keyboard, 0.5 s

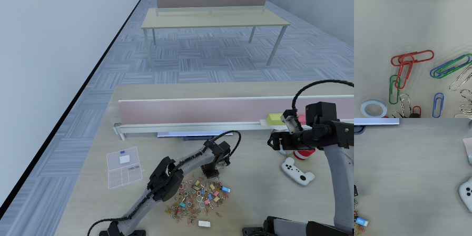R 409 531 350, -1 88 48, 100 0 2, 93. L 149 824 347, 1 100 -1, 31 -2 -95, 0. Camera 839, -1 73 68, 100 2 0

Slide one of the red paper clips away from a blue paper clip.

L> w1
